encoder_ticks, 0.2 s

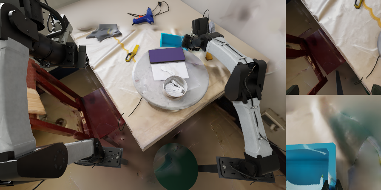R joints 19 154 140 -31 4 26, 647 -95 65, 69 18 -70, -4 -96 -28, 9. L joints 14 77 99 -85 5 10, 271 361 305, 47 2 -88, 4 -100 0, 92. Camera -29 85 658, 46 7 -88, 9 -100 -4
2268,3796,3646,1691,2088,2347,9,2205,2918,3171,1086,2106,2165,92

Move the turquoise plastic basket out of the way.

2260,3727,3584,1679,2085,2343,0,2205,2918,3171,1086,2106,2165,92
